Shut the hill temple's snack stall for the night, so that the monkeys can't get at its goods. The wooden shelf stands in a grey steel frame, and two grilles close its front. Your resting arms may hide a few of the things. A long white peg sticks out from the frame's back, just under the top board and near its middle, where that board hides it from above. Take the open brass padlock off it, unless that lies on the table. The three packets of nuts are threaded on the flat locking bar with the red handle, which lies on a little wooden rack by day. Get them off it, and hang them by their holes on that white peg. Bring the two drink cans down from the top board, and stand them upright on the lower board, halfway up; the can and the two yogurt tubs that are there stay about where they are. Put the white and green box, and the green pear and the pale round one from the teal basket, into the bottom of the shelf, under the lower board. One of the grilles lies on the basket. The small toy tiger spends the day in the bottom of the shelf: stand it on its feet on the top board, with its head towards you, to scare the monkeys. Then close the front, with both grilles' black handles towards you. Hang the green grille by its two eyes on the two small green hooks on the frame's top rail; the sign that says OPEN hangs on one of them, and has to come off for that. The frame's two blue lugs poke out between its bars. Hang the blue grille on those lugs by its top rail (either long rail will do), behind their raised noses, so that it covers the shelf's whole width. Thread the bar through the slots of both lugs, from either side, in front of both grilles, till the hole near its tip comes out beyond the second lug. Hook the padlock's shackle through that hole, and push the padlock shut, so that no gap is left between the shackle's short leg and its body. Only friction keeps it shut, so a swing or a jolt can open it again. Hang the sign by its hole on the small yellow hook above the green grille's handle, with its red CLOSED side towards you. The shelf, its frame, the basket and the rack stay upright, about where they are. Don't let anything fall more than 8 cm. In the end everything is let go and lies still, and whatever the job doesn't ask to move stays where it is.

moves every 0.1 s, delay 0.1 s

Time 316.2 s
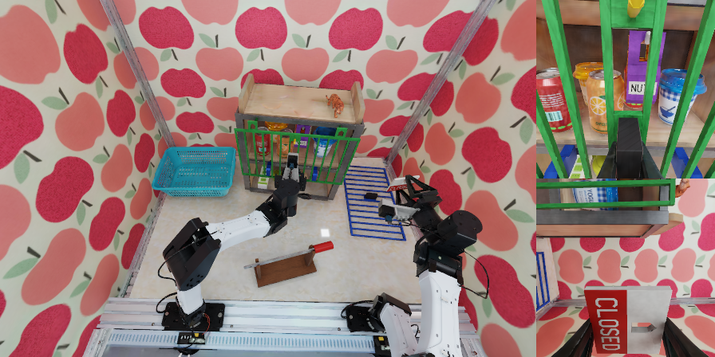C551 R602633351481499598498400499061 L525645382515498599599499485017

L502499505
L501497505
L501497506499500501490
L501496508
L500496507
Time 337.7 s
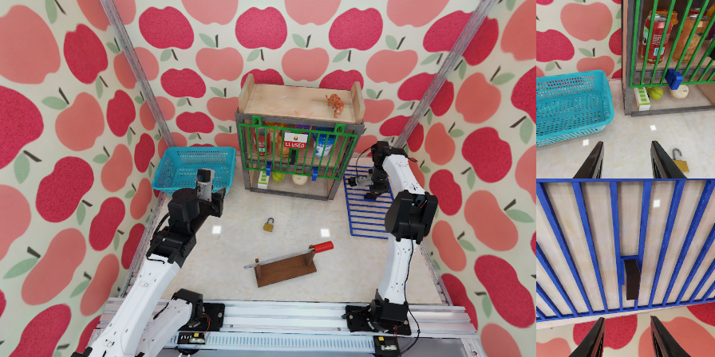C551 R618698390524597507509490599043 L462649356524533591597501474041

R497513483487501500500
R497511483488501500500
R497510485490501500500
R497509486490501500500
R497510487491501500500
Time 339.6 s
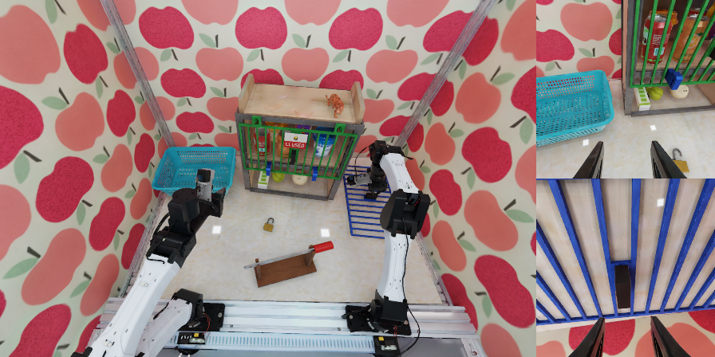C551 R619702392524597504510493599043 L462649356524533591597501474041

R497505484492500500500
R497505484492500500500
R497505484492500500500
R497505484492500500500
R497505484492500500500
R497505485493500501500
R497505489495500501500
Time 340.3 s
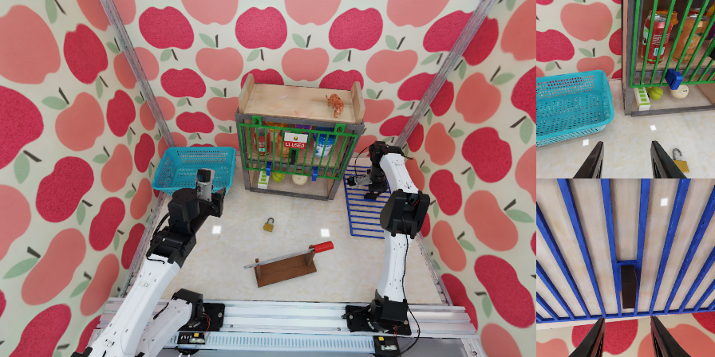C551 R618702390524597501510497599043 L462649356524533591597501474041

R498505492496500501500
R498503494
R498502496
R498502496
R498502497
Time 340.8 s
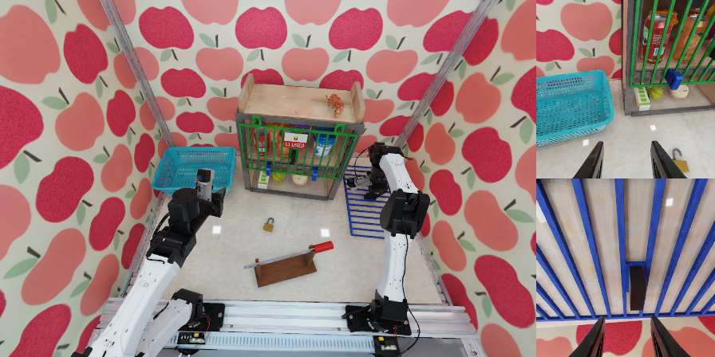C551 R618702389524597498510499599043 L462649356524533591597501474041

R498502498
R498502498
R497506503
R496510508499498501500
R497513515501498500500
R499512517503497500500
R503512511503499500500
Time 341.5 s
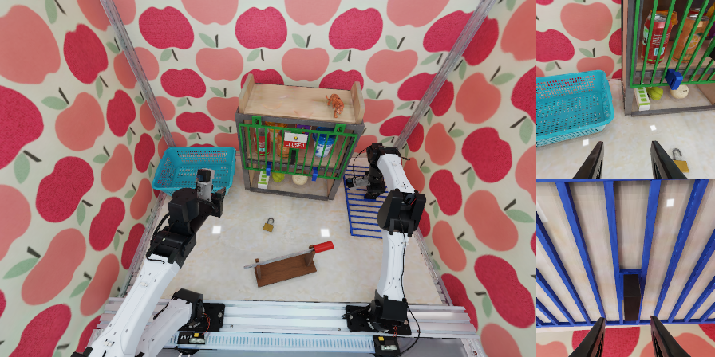C551 R618706391524597498510500600043 L462649356524533591597501474041

R506511507
R507511503
R505509501501499500500
R505504502
R505501502502500500500
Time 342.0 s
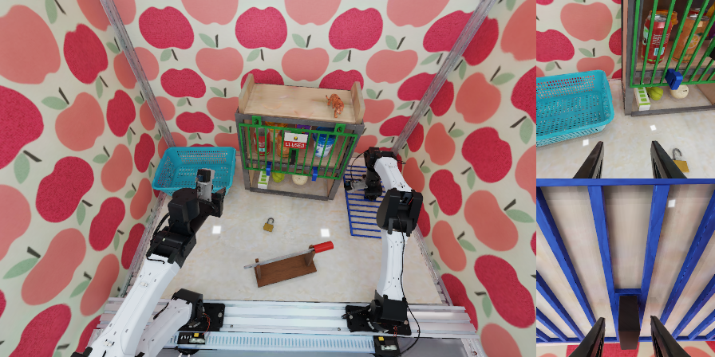C551 R618712392524597497509500600043 L462649356524533591597501474041

R504503499
R504502499500500500500
R504503497
R504501498
R504501499
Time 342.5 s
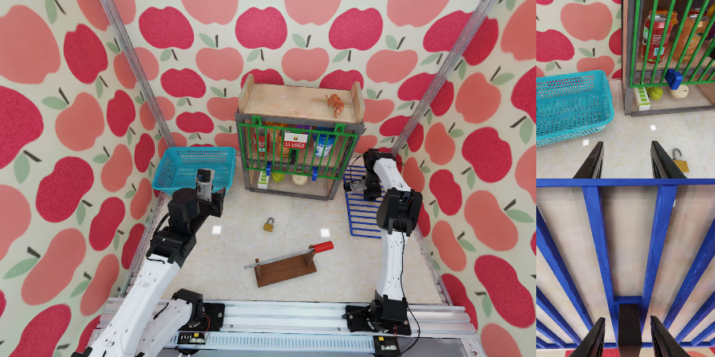C551 R618715392524597497510501600043 L462649356524533591597501474041

R504497500
R504496501
R504496501
R504496501
R504496501
R504496501
R504496501
R504496501
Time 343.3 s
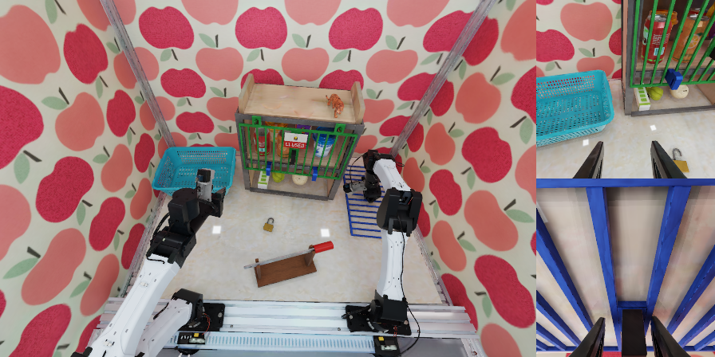C551 R618715391524597496509501600043 L462649356524533591597501474041

R504496501
R503496501
R503496501
R501495500
R498495500
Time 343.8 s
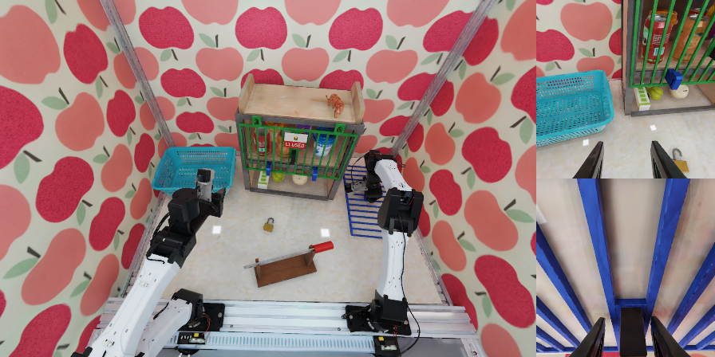C551 R620716391524597497511501599043 L462649356524533591597501474041

R498495500
R498494500
R497493501
R497493501
R497493501
R498493501
R498494501
R497493501
R498493501
R498493501
R498493501
R497493501
R497493501
R498493501
R498494501
R498494501
R498493501
R498493501
R498493501
R498494501
R497494501
R497494501
R498494501
R497494501
R498494501
R498493501
R498494501
R498494501
R498493501
R498494501
R498494501
R497493501
R497493501
R498493501
R498494501
R497494501
R497494501
R497494501
R498494501
R498494501
R498494501
R498493501
R498494500
R498494501
R498494501
R498494501
R498494501
R498494501
R498494501
R498494501
R498494501
R498494501
R498494501
R498494501
R498494500
R498494501
R498494501
R498494500
R499494500
R499494500
R499494501
R498494501
R498494501
R498494501
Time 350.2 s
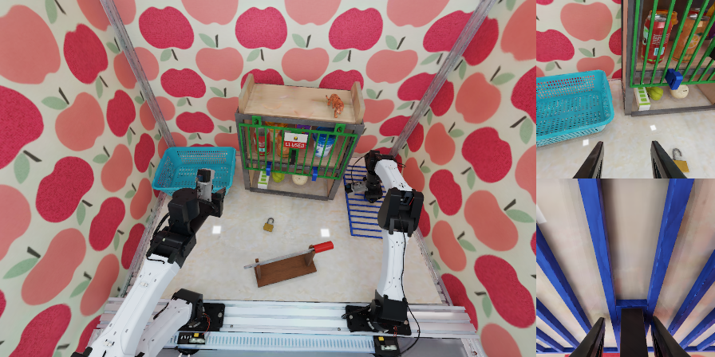C551 R620716391524597497510501599043 L462649356524533591597501474041

R498494501
R498494501
R498494500
R499494500
R500495500
R500496500
R499496501
R499494500
R499492500
R500492500
R499493501
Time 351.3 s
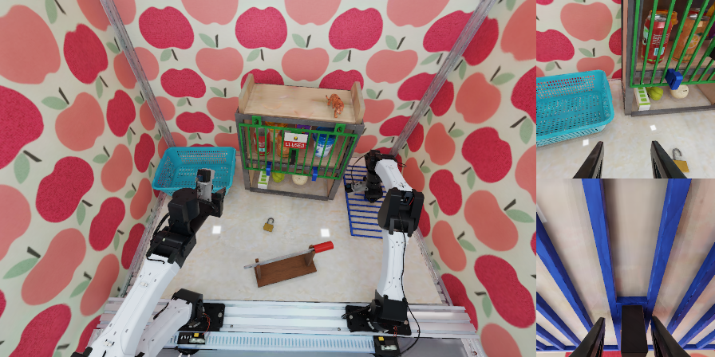C551 R620715391524597497510501599043 L462649356524533591597501474041

R500494501
R499495500
R500496500500500501460
R499496500500500501460
R499496500500499500481
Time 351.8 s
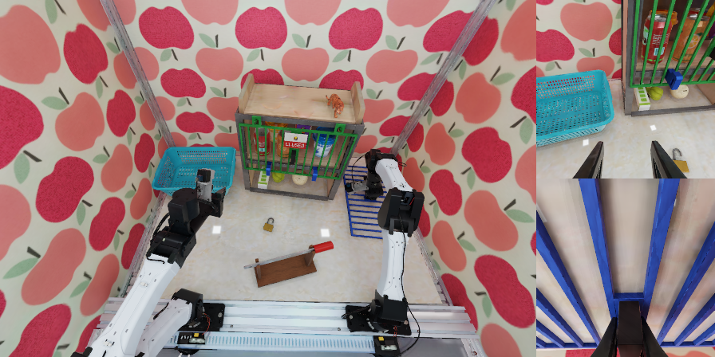C551 R620714391524597497510501599018 L462649356524533591597501474041

R499499500500499500484
R499499500500500500484
R499499500500500500484
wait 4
R494492501
R488485501
R488486497
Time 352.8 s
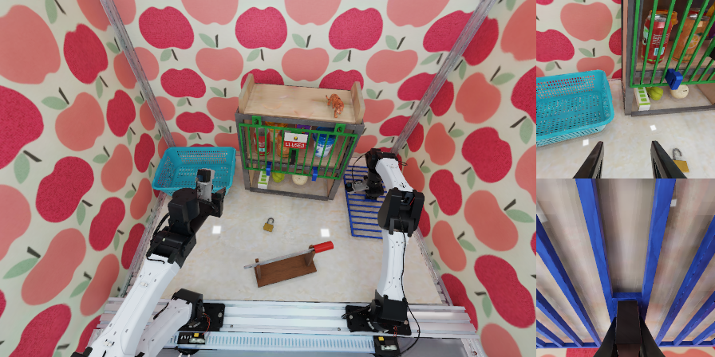C551 R619711392524597497509501600017 L462649356524533591597501474041

R489492491498500501490
R492493485499501501490
R495490484501502500490
R494482480503504499490
R495476480506506499490
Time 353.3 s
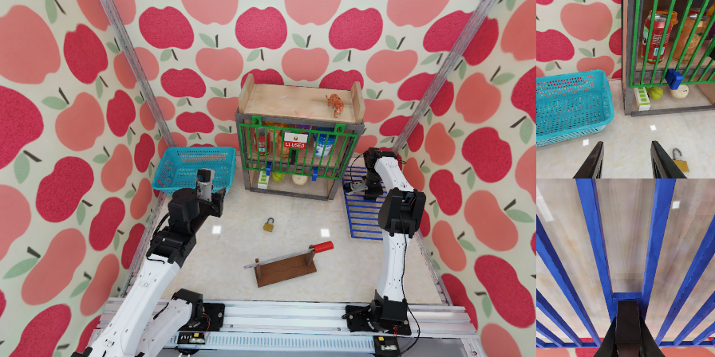C551 R616708386524597495509503600017 L462649356524533591597501474041

R494475476508509498490
R494477474509511498490
R494478473511514498490
R494479475513517498490
R491477477516519500490
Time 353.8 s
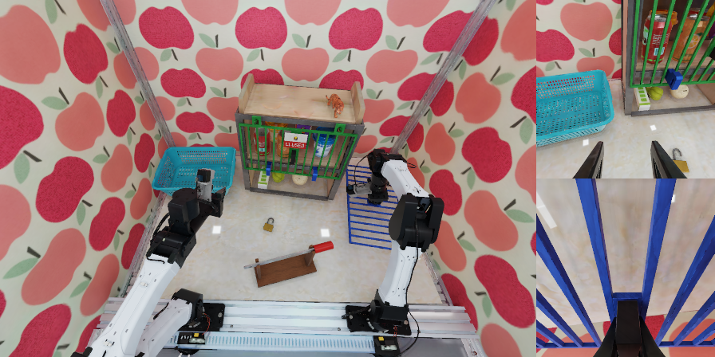C551 R613698374524597499518496598017 L462649356524533591597501474041

R489475480519520502490
R486473484521520504490
R485472487523520505490
R483473491524519507490
R481476493524519508490
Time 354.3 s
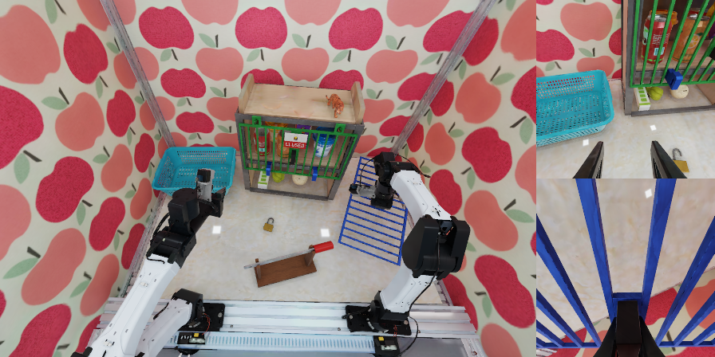C551 R609685363525596515538476589017 L462649356524533591597501474041

R479477497524518510490
R478478499524518511490
R476479501524518513490
R474479502525518514490
R473480503525517515490
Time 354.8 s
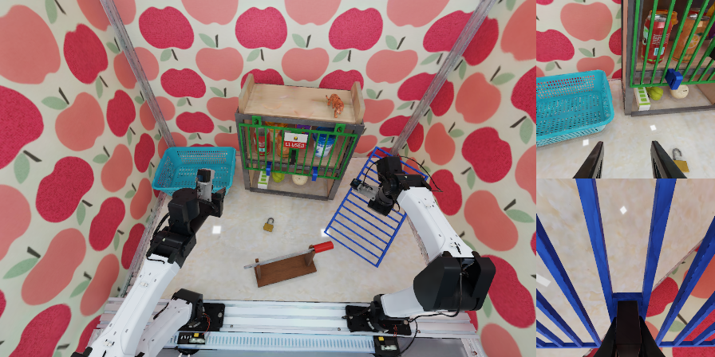C551 R601674357522591536556458571017 L462649356524533591597501474041

R472480505525517516490
R470481507525518517490
R469481509525518519490
R465483510524517521490
R465484511524517522490
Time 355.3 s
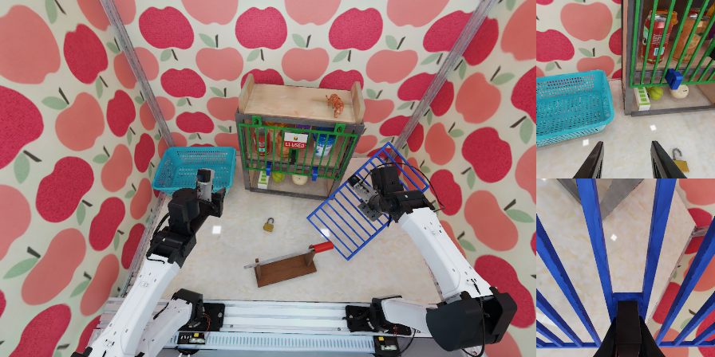C551 R589667354514582555573454550017 L462649356524533591597501474041

R460487513523517523490
R457489514523517525490
R470490516518514520490
R471491517517514520490
R466491518518514521490
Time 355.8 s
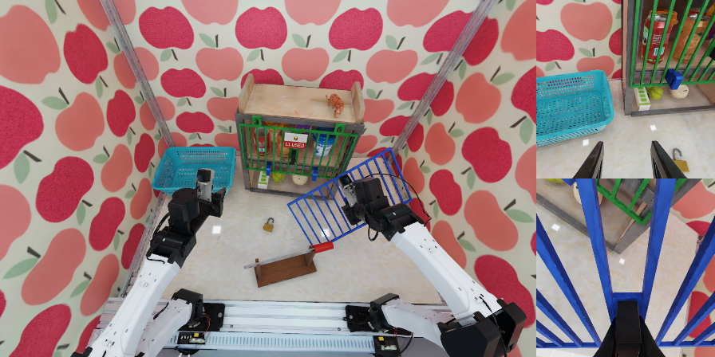C551 R573665352505573568587464533017 L462649356524533591597501474041

R467493516517512519490
R461495516517511520490
R462495519517513520490
R459497520517514521490
R455500523517513520490
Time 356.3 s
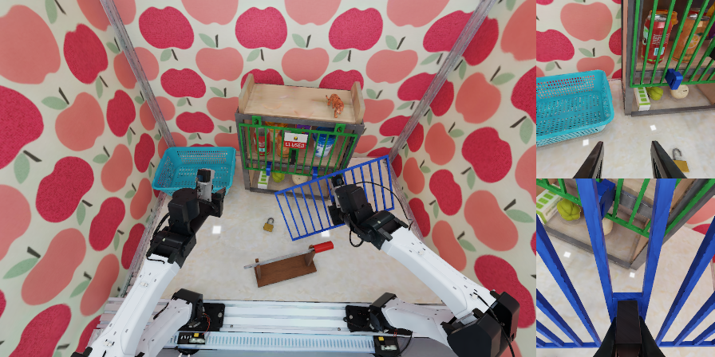C551 R560666353499565576595476521017 L462649356524533591597501474041

R456502525518514519490
R456501527520514519490
R468497523518512516490
R469497523518512515490
R468498524519512514490
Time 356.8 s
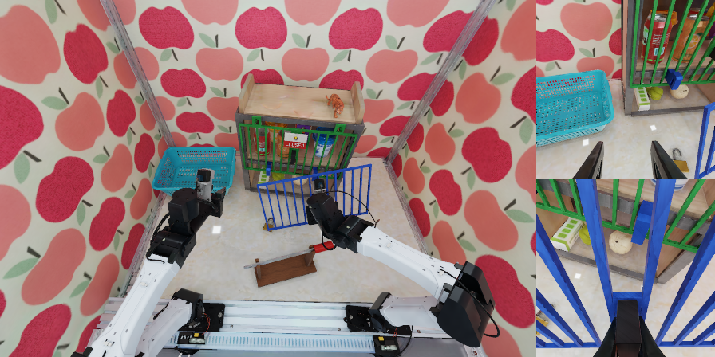C551 R543671358497555584598487512017 L462649356524533591597501474041

R461504524520512514490
R458507525519512514490
R460504527520513515490
R469496526519512515490
R473494527520512515490
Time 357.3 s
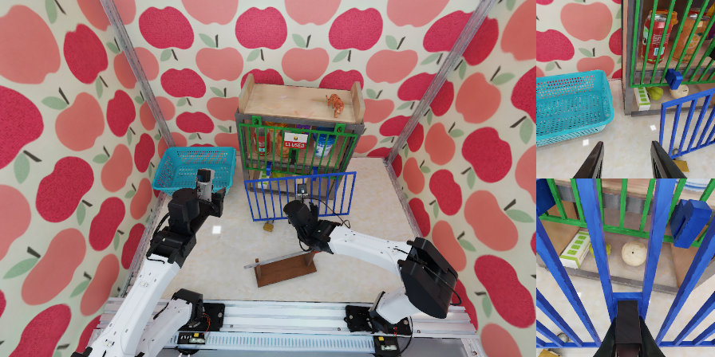C551 R529680364502543590599490503017 L462649356524533591597501474041

R478493527519512514490
R482494523516511512490
R485498519513508510490
R487497516512507509490
R487498515511506508490
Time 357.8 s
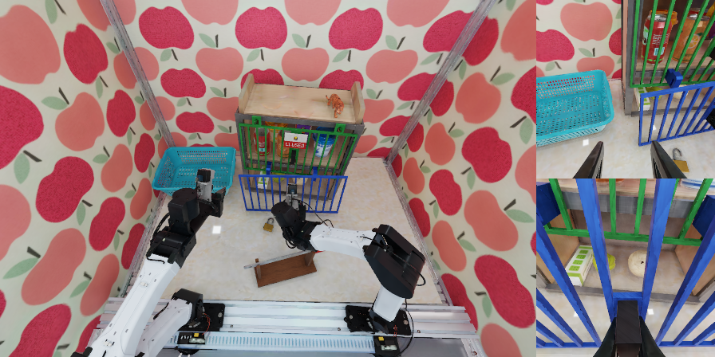C551 R523684371507533594600494494017 L462649356524533591597501474041

R488499513510505507490
R493498512508504506490
R497495512507504506490
R500494513507505506490
R501495514507505505490
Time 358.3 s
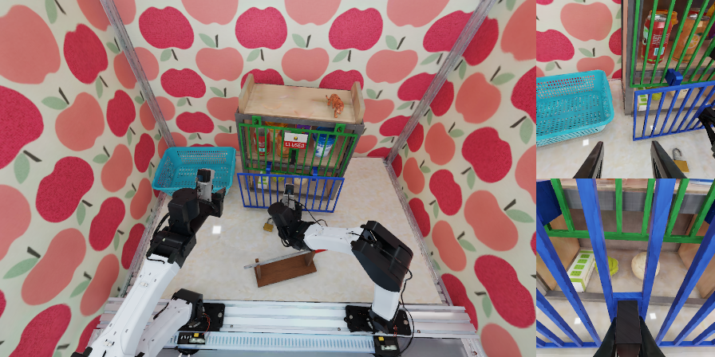C551 R520686373509529595600496492017 L462649356524533591597501474041

R502498514506505504490
R504499514505505504490
R503497512505505504490
R501496509506504505490
R499497508505503504490
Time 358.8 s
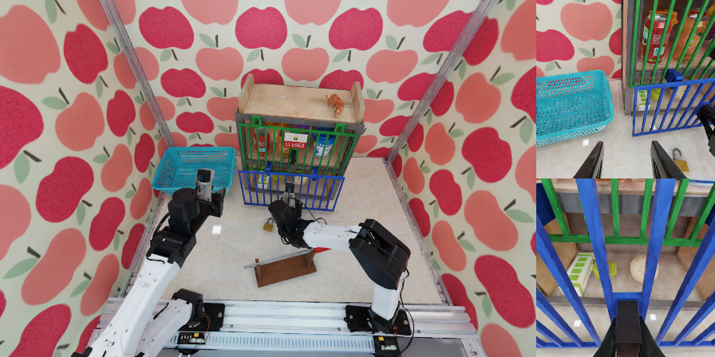C551 R521686375510529595599497490017 L462649356524533591597501474041

R500498507505503504490
R500498507505503504490
R500498507505503504490
R500498507505503504490
R500498507505503504490
R500498507505503504490
R500498506504503504490
R500495504504503504490
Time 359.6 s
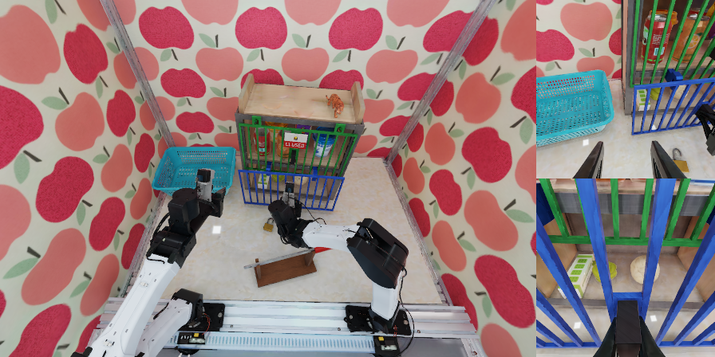C551 R521687376511527596599497489017 L462649356524533591597501474041

R499493503504502504490
R499492503503501504490
R498494502503501503490
R498495502502501503490
R498495502502501503490
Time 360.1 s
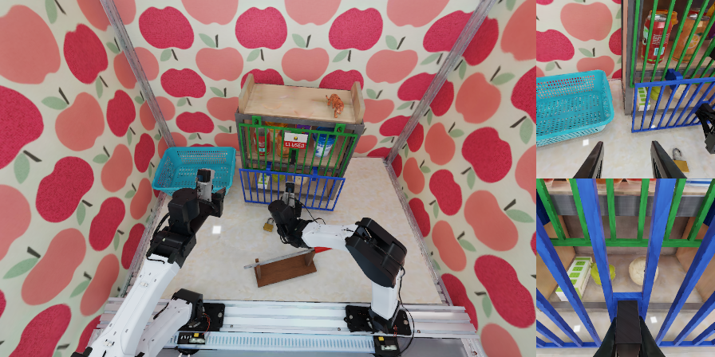C551 R521686377512526596599498488017 L462649356524533591597501474041

R498495502502500503490
R498496501502500503490
R499497501502500503490
R499497501502500502490
R499497501
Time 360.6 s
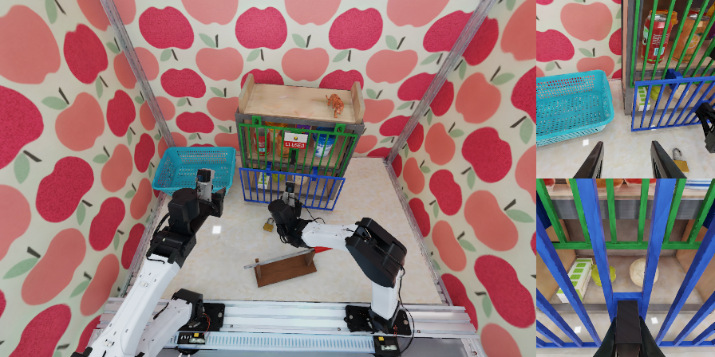C551 R521686377512525596599499488017 L462649356524533591597501474041

R499498501
hold
hold
hold
R499498504
R499499506
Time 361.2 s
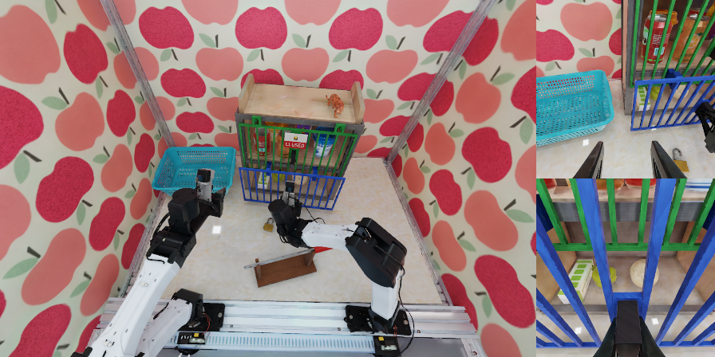C551 R521685377512525596599499488017 L462649356524533591597501474041

R498499508500499501490
R498498509
R497496510
R496497509
R496498509
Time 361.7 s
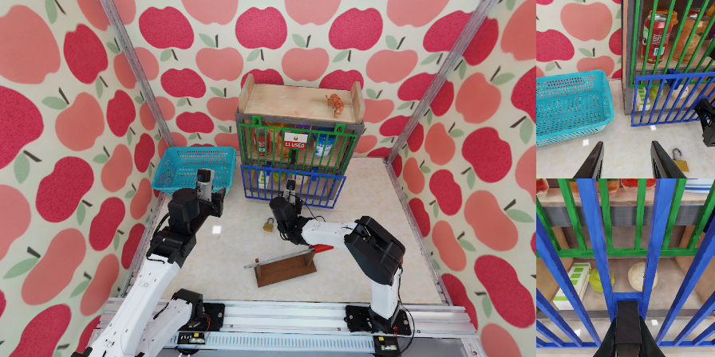C551 R522685380514524596599499486017 L462649356524533591597501474041

R496499509
R496498509
R495498509
R495498509501498502490
R495498508
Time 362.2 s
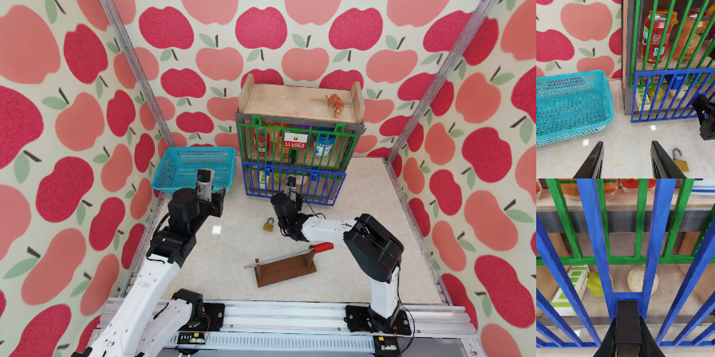C551 R523685383514525596599499486017 L462649356524533591597501474041

R495499509
R495498510500497502490
R495497510500497502490
R495497510501497502490
R495498510501498502490
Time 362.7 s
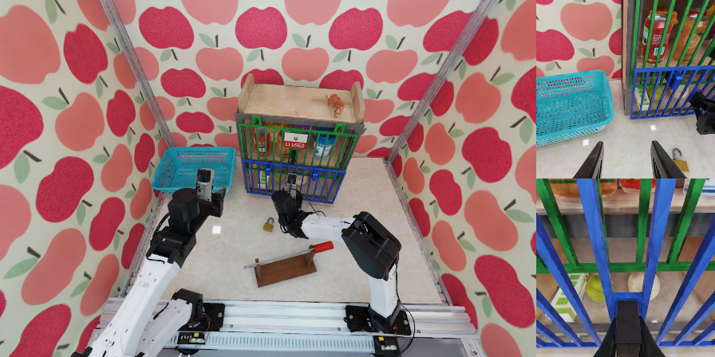C551 R523685387514524596599500486017 L462649356524533591597501474041

R495499509
R495499509
R496498509501498502490
R496498508501498502490
R496501506501498502490
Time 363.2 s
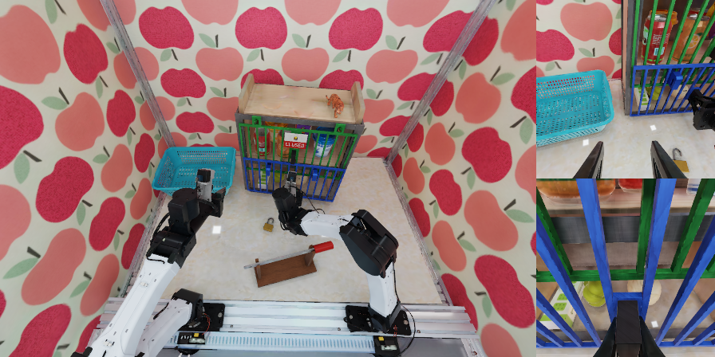C551 R524686390515524596599499485017 L462649356524533591597501474041

R496504504
R496506503
R496505502
R496503502
R497503501
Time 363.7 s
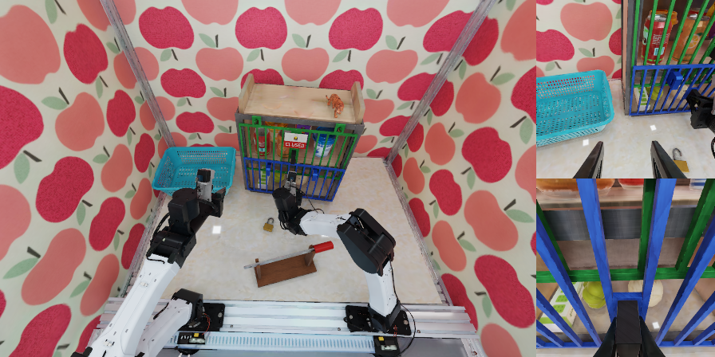C551 R524687391514523596599500485017 L462649356524533591597501474041

R497502501
R497502501
R497502501
R497502501
R497503500
R497502500
R498502500
R498503500
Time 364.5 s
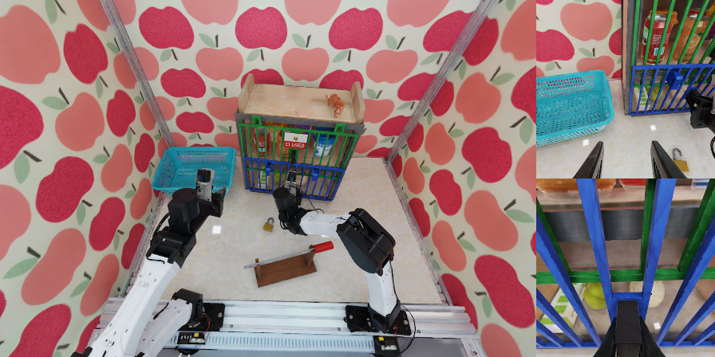C551 R523687391514523596599501486017 L462649356524533591597501474042

R498503500
R498503499
R498503499
R498503499
R498503500
R498503500
R498503499
R498503499
R498503499
R498503499
R498503499
R499503499
R499503499
R499503500
R499503499
R499505499
R499507500
R500511499
R500516499498500499490
R500516498
R501517497497499499490
R501516497496500499526
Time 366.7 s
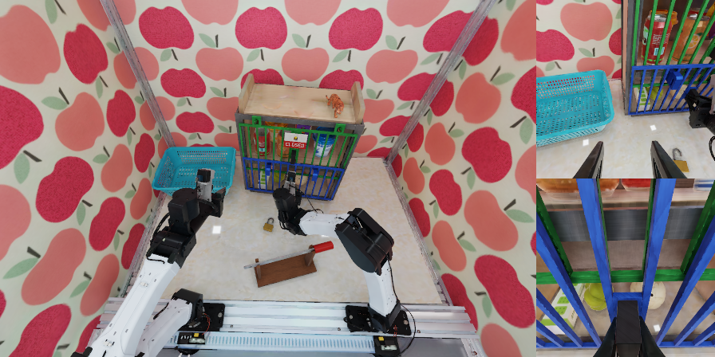C551 R523687391513521597599500486017 L462649356524533591597501474042

R501516497496500499526
R501516497496500499521
R502513497497500499500
R502510497497500499500
R503510497497500499500
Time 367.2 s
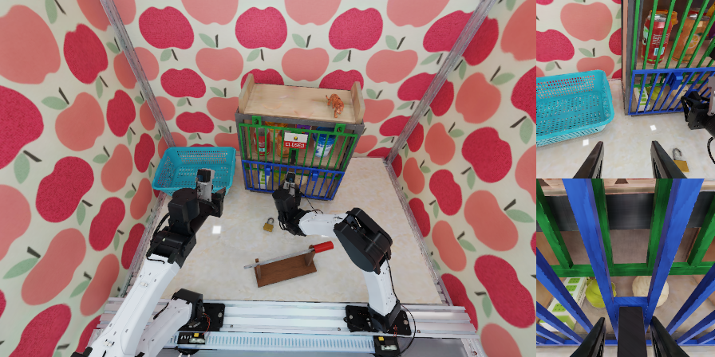C551 R523689392512522597599501487041 L462649356524533591597501474042

R500510487492500499500
R498509477487500499500
R496500471486499500500
R494483468487498502500
R496475467490497501509
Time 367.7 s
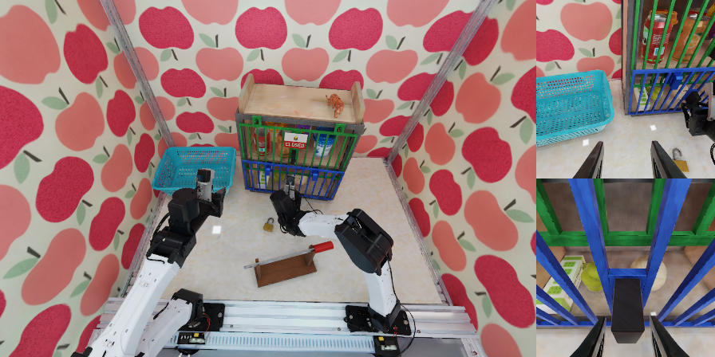C551 R522693386512534593599499488041 L462649356524533591597501474042

R502479467491497500509
R507485467492495496500
R511491466492493492500
R515494463494490489500
R516491462495487488500
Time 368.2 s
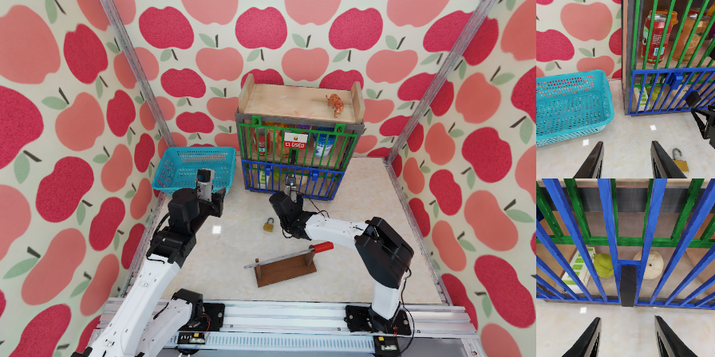C551 R522686377507539592600498494050 L462649356524533591597501474042

R520490459496484485500
R522488459495483483500
R518490466496486485500
R518491466496485483500
R521493463495483480500
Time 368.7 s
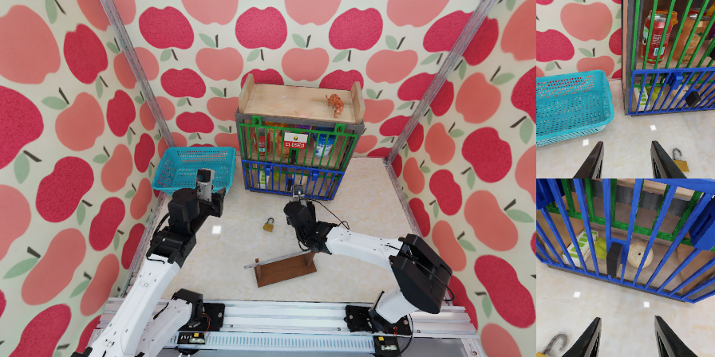C551 R529681363496543590598484512050 L462649356524533591597501474042

R519498468495486482500
R519493468496485482500
R519493467496483480500
R522494461495481477500
R521491459495480476500
